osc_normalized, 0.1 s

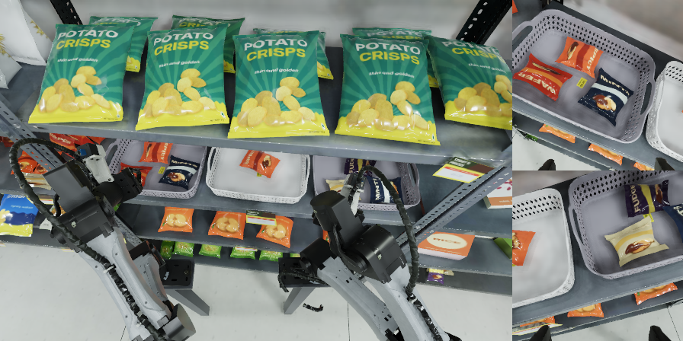R 122 -264 218, 77 -16 -61, -33 -93 -18, 62. L 175 264 275, 80 2 -59, 23 -93 28, 63. Camera -197 -61 865, 55 0 -84, -1 -100 -1

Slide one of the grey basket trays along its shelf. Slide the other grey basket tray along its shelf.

[0.025, -0.005, -0.034, 0.073, 0.015, -0.089, -0.01, 0.019, -0.009, -0.051, -0.088, 0.026, 0.062, -0.03]
